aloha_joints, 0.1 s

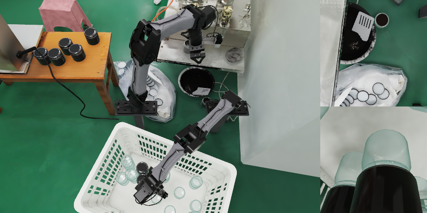R joints 134 176 139 -51 22 -100, -322 185 123, 24 27 -93, -80 60 -3, 86. L joints -51 102 93 -69 10 39, 217 -76 481, -1 -26 -97, -100 0 1, 91. Camera -492 109 1302, 46 0 -89, 0 -100 0
[-0.887, 1.773, 1.624, -1.208, 0.183, 0.672, 0.99, 2.345, 3.067, 2.427, -0.885, 0.378, -1.742, 0.93]

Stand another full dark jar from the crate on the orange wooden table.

[-0.887, 1.773, 1.624, -1.208, 0.183, 0.672, 1.00, 2.332, 3.074, 2.450, -0.867, 0.377, -1.753, 0.88]
